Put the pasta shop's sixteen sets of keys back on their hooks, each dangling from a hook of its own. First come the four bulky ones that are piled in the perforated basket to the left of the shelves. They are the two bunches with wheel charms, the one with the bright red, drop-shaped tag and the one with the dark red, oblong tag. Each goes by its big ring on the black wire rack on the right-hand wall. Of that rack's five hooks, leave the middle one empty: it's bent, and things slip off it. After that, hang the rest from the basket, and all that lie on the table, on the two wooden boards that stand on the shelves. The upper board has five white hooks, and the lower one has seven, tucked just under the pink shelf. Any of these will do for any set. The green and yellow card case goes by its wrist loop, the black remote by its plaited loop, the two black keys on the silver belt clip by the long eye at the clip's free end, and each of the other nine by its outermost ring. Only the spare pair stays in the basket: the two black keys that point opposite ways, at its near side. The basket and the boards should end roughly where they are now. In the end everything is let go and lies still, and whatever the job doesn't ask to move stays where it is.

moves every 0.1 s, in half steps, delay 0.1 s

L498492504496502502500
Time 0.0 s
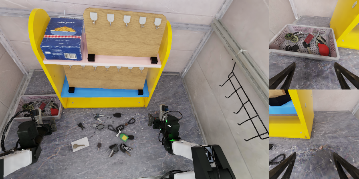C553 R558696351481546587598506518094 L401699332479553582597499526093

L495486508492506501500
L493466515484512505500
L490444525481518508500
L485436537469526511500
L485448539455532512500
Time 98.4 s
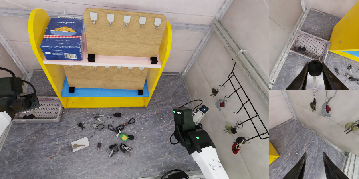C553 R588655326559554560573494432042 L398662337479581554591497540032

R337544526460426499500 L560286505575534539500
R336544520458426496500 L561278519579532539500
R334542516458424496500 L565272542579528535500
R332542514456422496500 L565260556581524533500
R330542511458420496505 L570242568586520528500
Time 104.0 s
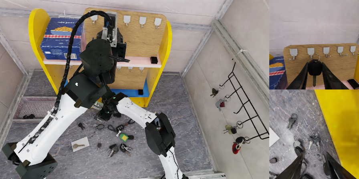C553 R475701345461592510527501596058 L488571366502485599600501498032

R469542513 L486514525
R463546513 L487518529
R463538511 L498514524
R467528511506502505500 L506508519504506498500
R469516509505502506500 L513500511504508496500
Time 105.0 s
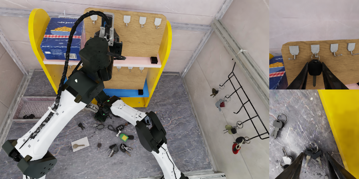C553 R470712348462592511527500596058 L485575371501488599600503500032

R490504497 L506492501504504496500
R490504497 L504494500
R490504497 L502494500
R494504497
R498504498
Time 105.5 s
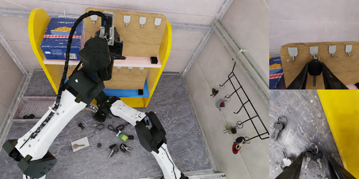C553 R468712348461591511527500596058 L486574371502486599600501498032

R500504498
R500504498
R500504498
R500504498
R500504498
R500504498
R500504498
R502504496
R502504496
R502504496
R502504496498500498495 L500506504
R502504496498500498495 L501510508
R502504498500500498490 L501516514
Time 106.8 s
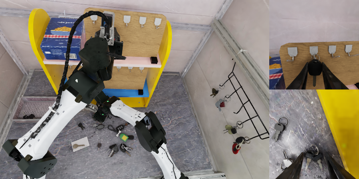C553 R468712347461591511527500596054 L486575372502486599600501498032

R504504500500500498490 L498518518
R506502503500502498490 L498522518
R508502505500502498490 L501524516
R508502505500502498490 L501516508
R508502505500502498490 L504506500
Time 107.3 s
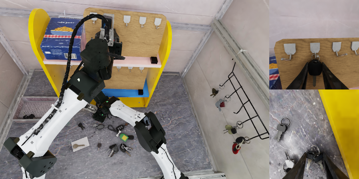C553 R467712347460591510526501597042 L485579375502486599600502498032

R508502503500502498495 L503498494
R506502503500502498495 L503498494
R504502500500500498495 L503500494
R504502500500500498505 L503500494
R504502500 L503500494
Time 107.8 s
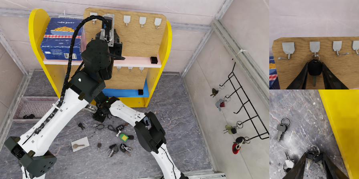C553 R467712347460591510526501597042 L485579375502486599600501498032

R504502498 L501498494
R504502498 L499496494
L497494494
R504502500 L497494494
L496494496
L496494496
L496494496
L496494496500500500515
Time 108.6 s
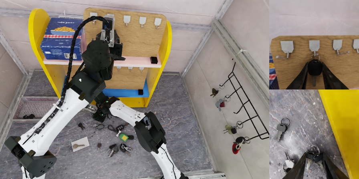C553 R467712347460591510526501597042 L486579376502486599600502498032

L496494496500500500515
L496494496500500500510
L496496496
L496496496
L498500498
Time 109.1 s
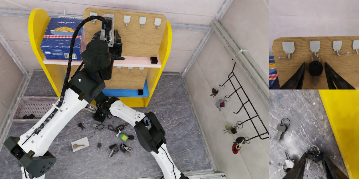C553 R467712347460591510526501597042 L485579375502486599600501498046

R504464496504500504500 L499506484
R506424495509500511500 L501512468
R510388497519504516500 L497520440
R504352502526506524500 L493514413500502498500
R500304526549518540500 L465542413490508501500
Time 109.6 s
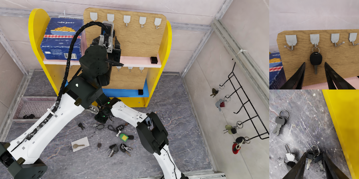C553 R472712345465593512528498596042 L485584369504491599600505497046

R498264548568532554500 L438568424480514502500
R505248561581544563500 L425602437470516503500
R504242569584550570500 L430630446461520505500
R506250567584552576500 L453656446453522504500
R511254563579554579500 L469672443449524504500
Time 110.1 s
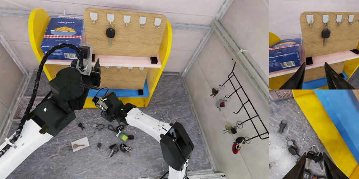C553 R483684349460575553552471581042 L469600349512508599599506488046

R515252560577556585500 L485680442446522499500
R519240558576556591500 L493682439444520497500
R528232545576554597500 L505682440444516495500
R539228534574552601500 L511684439442512495500
R544246522566544596500 L519684437440508495500
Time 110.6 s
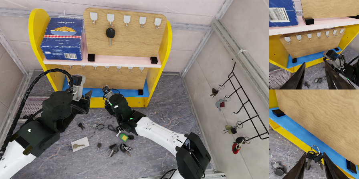C553 R491660358468539586583468545042 L464633335522540589597499477046

R547264516560536592500 L528680436440506495500
R538310521551524579500 L540678431440504497500
R531350531542516566500 L544674428440500501500
R519382532536506553500 L549674426441496507500
R511408535528502543500 L547678424441492513500
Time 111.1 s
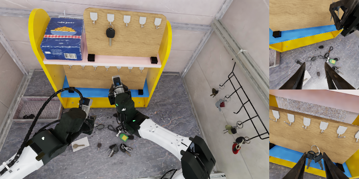C553 R496643363477514596596485525042 L470660323526565571596490475046

R502416524525498534500 L536676415444488519495
R495410510523494532500 L522668412450484524495
R492394499525492532500 L505644418460482527500
R494388497527492534500 L490624427468482527500
R494388497527492534500 L481592446478482526500
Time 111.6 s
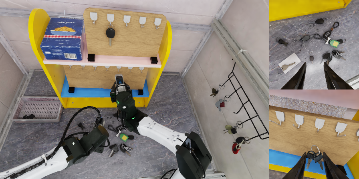C553 R497647367480514597597487521042 L480691304516588545598492480042

R494388497527492532500 L476572458484484525500
R494394497525492530500 L474550476490488521500
R496406496522494526500 L473540486492492517500
R501424494518496520500 L471532491494494518500
R503450494513498513500 L473532492494494518500
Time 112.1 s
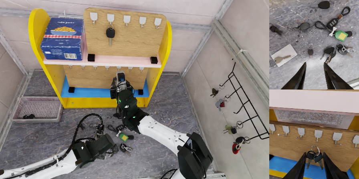C553 R496636367477503597597496523042 L480696300512590542599494485042

R502476498507500507500 L472530494496496518500
L472530494496496518500
R500508502 L476526494497498514500
R500512502 L484516495497498510500
R500512502 L492506497
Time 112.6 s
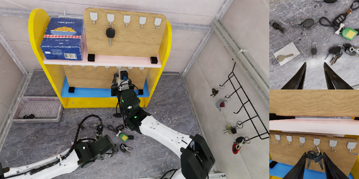C553 R497631367477498597597499523042 L477699299505591540599501487042

R498512502
R500512502
R498512502
R498510502
R498510502
R498510502
R498510502
R498510502
R498510500
R498510502
R497516510 L516510519505494494500
R496524520 L529522537507488489500
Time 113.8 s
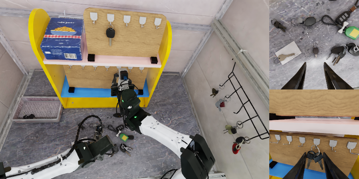C553 R497632367477498597597499523042 L477700299503592540599502487042

R496526528 L528536545509488489500
R497518530 L526536548509488487500
R496502526 L518530546509492489500
R496490520505498506500 L510530541509494491500
R497480512507498507500 L500528522504496498500
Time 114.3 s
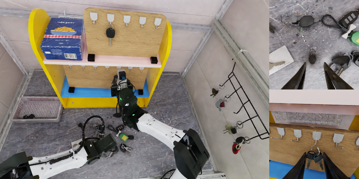C553 R496640372478503597597496522042 L480709304503591541600500493042

R497478506507498507500 L489530507500498504500
R498476502507498507500 L488520503
R498476502507498507500 L490512503
R498476502507498507500 L492504505
R498476502507498507500 L492504505
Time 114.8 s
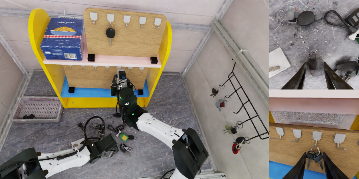C553 R496640373477503597597496523042 L480712304502592540600501493042

R500476502507498507500 L492504505
R500476502507500507500 L492504505
R502476500505500506500 L492504505
R502476500505500506500 L492504503
R504482500504502504500 L494504499
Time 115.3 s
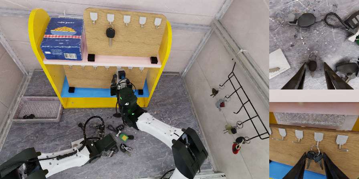C553 R495640373475502597597497525042 L480712306503591542600500494042

R506484501504504504500 L494504497
R508486501504504504500 L494504495
R508486501504504504500 L494504495
R508486501504504504500 L494504495
R508486501504504504500 L494504495
R506486501504504504500 L494504495
R508486501 L494504495
R506486501 L496502496
R506486501 L496502496
R506488501 L496502496
R506488501 L496502496
R506488501 L496502496
R506488501 L496502498
R504488500 L496502498
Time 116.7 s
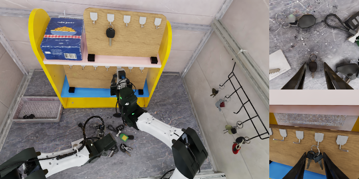C553 R495639373476501597597497525042 L479712306503591542600500493042

R502488500
R502488500
R500488500
R500488500
R500488500
R500488500
R500488500
R500488500
R500488500
R506486501 L498502498498500502495
R510486503 L498502498498500502495
R510486503 L498502498498500500490
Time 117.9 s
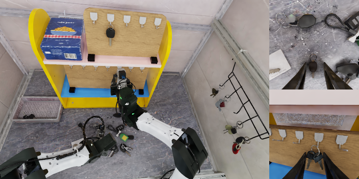C553 R495639373476501597597498524042 L479712306503591542600500493038

R510486503 L498502500498500500490
R510486503 L500502500498500500490
R510486503 L500502500498500500490
R508486501 L502502500500500500490
R504486498 L502502500500500498490
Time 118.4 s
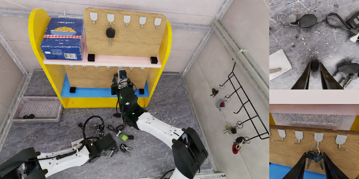C553 R497639374477501597597498523042 L479712306502591541600501493021

R498486496 L504502500500500498490
R497486494 L504502500500500498490
R497486494 L504502500500500498495
R497486494 L504502500500500498495
R497486494 L504502500500500498495
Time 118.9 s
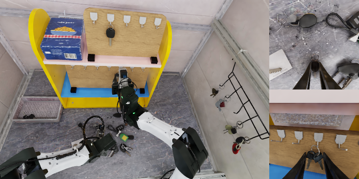C553 R497639374478501597597498522042 L479712306502591541600501493019

R497488494 L504502500500500498505
R497488494
R497486494
R497488494
R496488496
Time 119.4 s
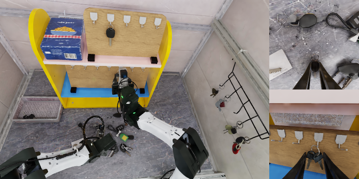C553 R497639374476501597597498524042 L479712306502591541600501493019

R498492498
R487556507487500487500
R476616518476498476500
R477614516476498476500
R479610516476498478500
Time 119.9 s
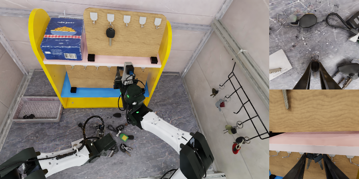C553 R499625372477488597597505523043 L479712306502591541600501493019

R483596511478498480500
R490572505481498482500
R494542499489498489500
R496518498495498494500
R496508498
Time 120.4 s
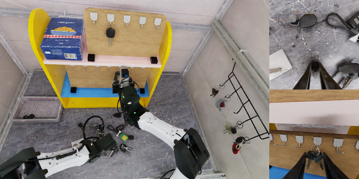C553 R498636374477499597597499523043 L479712306502591541600501493019

hold
hold
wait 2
R504504504
R507510509
R507514513
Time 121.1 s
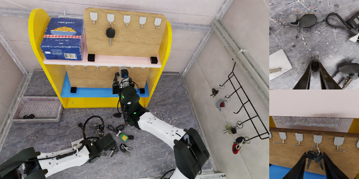C553 R498638374476500597597498524043 L479712306502591541600501493019

R507514517
R506510519
R504504518504502504500
R502500518506500505500
R502496520505500506500
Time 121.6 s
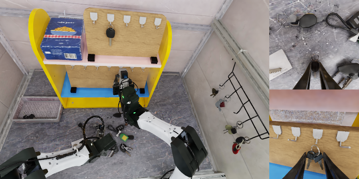C553 R498643376476503597597496524043 L479712306502591541600501493019

R504494520507500507500
R502494520507500507500
R501486514509500509500
R501480510509500509500
R501474508509500509500
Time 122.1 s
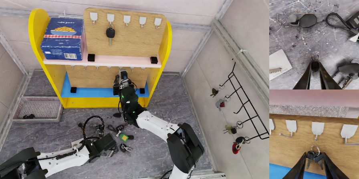C553 R498647378476504597597496524043 L479712306502591541600501493019

R503472506509502509500
R503474506507502507500
R503478506507502507500
R501484506506500505500
R500486504
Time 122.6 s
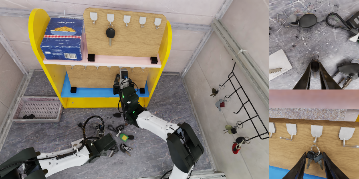C553 R498645379476501597597498524043 L479712306502591541600501493019

R500488502
R498490500
R498492500
R498496500
hold
